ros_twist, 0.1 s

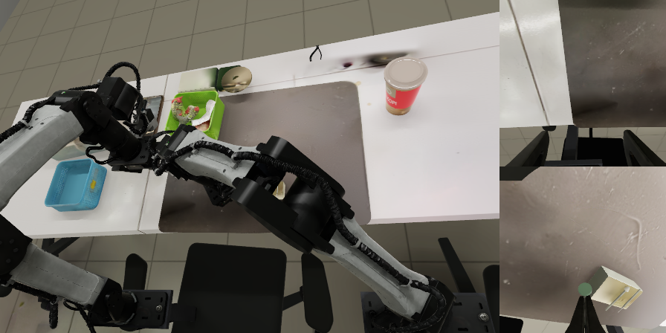R 258 29 47, 12 -19 -97, 49 -84 22, 1. L 302 240 121, -1 0 -100, -6 -100 0, 69. Camera -27 -189 717, 44 27 -86, 4 -96 -28

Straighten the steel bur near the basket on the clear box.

right_twist: {linear: {x: 0.009, y: -0.028, z: 0.007}, angular: {x: 0.21, y: 0.05, z: -0.58}}
right_gripper: {position: 0.000}
left_twist: {linear: {x: 0.000, y: 0.000, z: 0.000}, angular: {x: 0.00, y: 0.00, z: 0.00}}
left_gripper: {position: 0.070}
